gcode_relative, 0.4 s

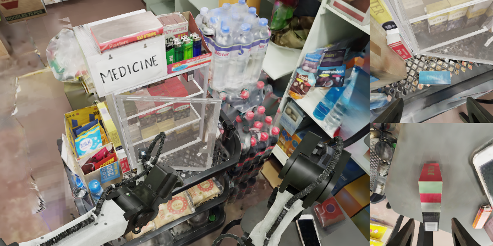R 125 -427 -74, -6 8 -99, -77 -63 -1, 48. L 264 -26 132, 71 -12 -70, -18 -98 -1, 80. Camera -127 -4 855, 60 -20 -77, -30 -95 1

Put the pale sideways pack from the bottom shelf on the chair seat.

T1 G91 G1 X19.1 Y-3.4 Z65.8 A-5.2 B-5.7 C5.9 S48.3
